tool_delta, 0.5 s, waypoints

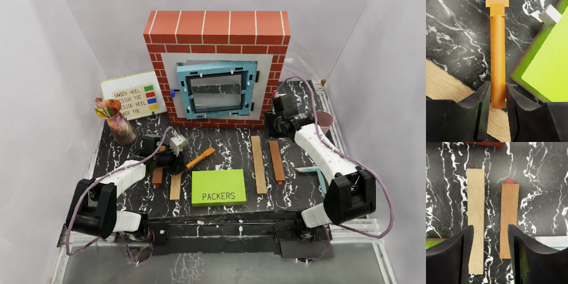R 212 796 523, -4 80 60, 100 1 6, 44. L -151 901 434, 71 62 35, 60 -26 -76, 18. Camera 964, -3 85 52, 100 4 0

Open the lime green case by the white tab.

R476429498498471502501 L538491467506524487482
